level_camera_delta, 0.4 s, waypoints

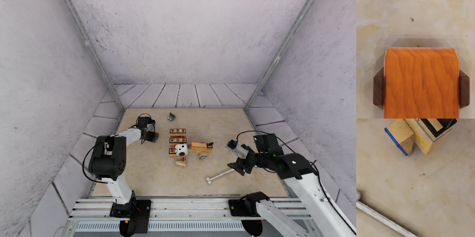R 277 574 230, -39 84 39, 60 -9 79, 83. L -194 743 464, 16 89 44, 95 -1 -32, 83. Camera 784, 0 76 65, 100 0 0

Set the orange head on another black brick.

R500500500500500500501 L507514517503501499501
